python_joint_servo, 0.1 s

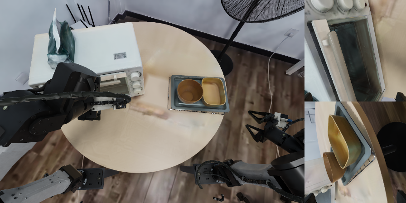R joints -68 89 49 -56 -58 -11, 215 -464 109, 76 37 -53, -45 -28 -85, 92. L joints -38 75 87 -70 -18 65, 271 167 291, 60 -7 -80, -79 11 -60, 93. Camera 51 -4 722, 40 -3 -91, -4 -100 1
right.servo_j([-1.190, 1.557, 0.848, -0.984, -1.013, -0.199])
right.gripper.move(0.092)
left.servo_j([-0.664, 1.303, 1.521, -1.216, -0.320, 1.134])
left.gripper.move(0.093)

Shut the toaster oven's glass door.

right.gripper.move(0.089)
left.servo_j([-0.662, 1.304, 1.519, -1.212, -0.316, 1.137])
